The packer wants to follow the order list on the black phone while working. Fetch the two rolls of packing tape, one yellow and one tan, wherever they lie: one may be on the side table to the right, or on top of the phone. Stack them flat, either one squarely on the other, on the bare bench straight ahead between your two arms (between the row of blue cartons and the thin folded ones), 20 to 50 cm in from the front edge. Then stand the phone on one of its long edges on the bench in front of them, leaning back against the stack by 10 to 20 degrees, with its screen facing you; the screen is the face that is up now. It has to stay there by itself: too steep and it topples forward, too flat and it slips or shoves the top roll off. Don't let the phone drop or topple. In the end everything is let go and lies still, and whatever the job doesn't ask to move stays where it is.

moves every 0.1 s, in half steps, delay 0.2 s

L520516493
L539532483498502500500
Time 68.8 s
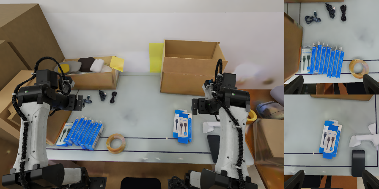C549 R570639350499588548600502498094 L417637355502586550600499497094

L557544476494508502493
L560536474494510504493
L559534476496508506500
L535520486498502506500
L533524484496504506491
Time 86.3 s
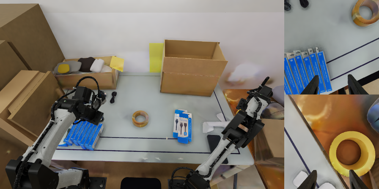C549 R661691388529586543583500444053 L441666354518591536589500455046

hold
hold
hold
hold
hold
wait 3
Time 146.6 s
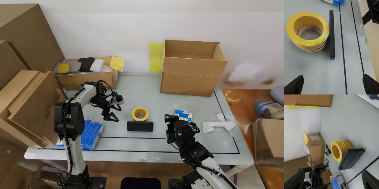C549 R531668349474548584514588454093 L464682369570569480497474403093

hold
hold
hold
hold
hold
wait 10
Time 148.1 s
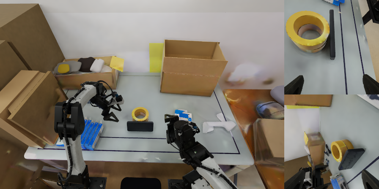C549 R531668349474548584514588454093 L464683369570569479497474403093

hold
hold
hold
hold
hold
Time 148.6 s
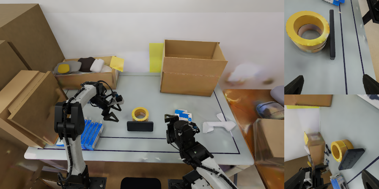C549 R531668349474548584514588454093 L464683369570569479497474403093

done
